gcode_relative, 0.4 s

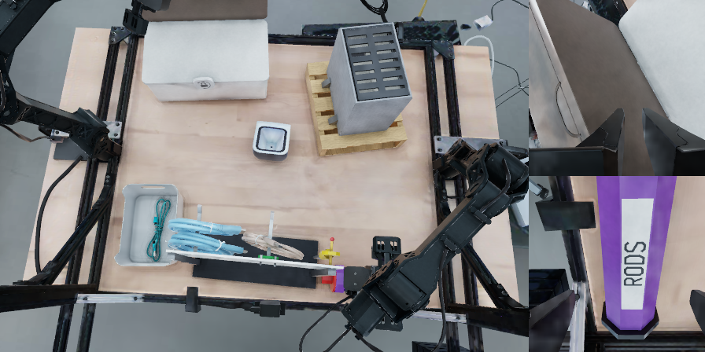R -302 -250 98, -2 -22 -97, 100 -3 -1, 77. L 255 232 310, 44 -51 -74, -67 36 -65, 13. Camera -307 12 942, 27 2 -96, 5 -100 0

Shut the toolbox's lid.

T1 G91 G1 X0.0 Y0.0 Z0.0 A0.0 B0.0 C0.0 S78.2
T2 G91 G1 X49.2 Y-8.9 Z41.2 A-19.5 B12.0 C16.5 S0.0
